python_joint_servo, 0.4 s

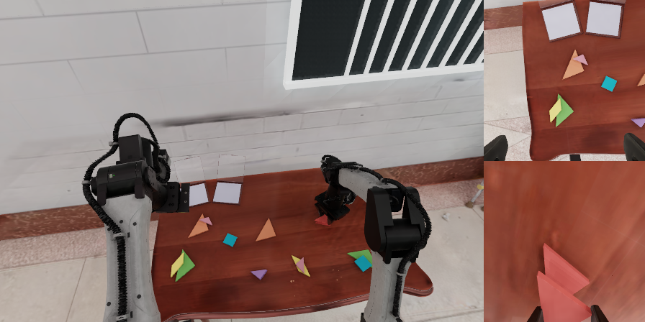R joints 2 120 89 -61 0 62, 387 -214 36, -3 1 -100, -86 -50 2, 36. L joints 13 77 97 -83 5 10, 277 277 308, 46 1 -89, 2 -100 0, 94. Camera -93 75 824, 70 1 -71, -1 -100 -2
right.servo_j([0.040, 2.100, 1.559, -1.058, -0.007, 1.080])
right.gripper.move(0.036)
left.servo_j([0.222, 1.343, 1.697, -1.450, 0.096, 0.180])
left.gripper.move(0.094)

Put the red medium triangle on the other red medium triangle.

right.servo_j([0.039, 2.080, 1.556, -1.050, 0.004, 1.083])
right.gripper.move(0.032)
